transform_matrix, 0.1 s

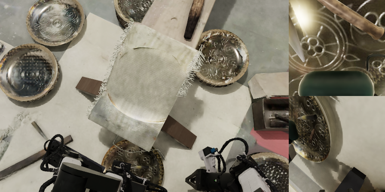R 141 -193 135, -34 51 -79, 17 -79 -59, 22. L 27 40 44, -1 1 -100, -96 -27 1, 65. Camera 155 2 1039, 20 10 -98, 47 -88 0
right matrix: 0.926 0.169 -0.338 0.141 0.332 -0.793 0.511 -0.193 -0.182 -0.586 -0.790 0.135; gripper: 0.022
left matrix: 0.266 -0.964 -0.010 0.027 -0.964 -0.266 0.007 0.040 -0.009 0.007 -1.000 0.044; gripper: 0.065

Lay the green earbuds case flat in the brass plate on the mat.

right matrix: 0.926 0.169 -0.338 0.141 0.332 -0.793 0.511 -0.193 -0.181 -0.586 -0.790 0.135
left matrix: 0.264 -0.964 -0.002 0.027 -0.964 -0.264 -0.009 0.037 0.008 0.004 -1.000 0.032; gripper: 0.024
